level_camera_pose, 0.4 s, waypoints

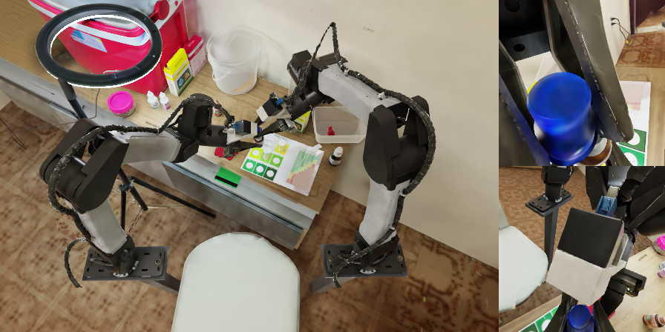R 10 641 431, -83 45 -33, -48 -27 84, 23. L 15 704 443, 94 33 10, -1 31 -95, 28. Camera 827, -1 89 46, 100 1 0
R502660358417545467452473584023 L504676361594533510499531405028

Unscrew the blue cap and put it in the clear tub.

R503657356416542466453473584000 L503675362594533512501533406013
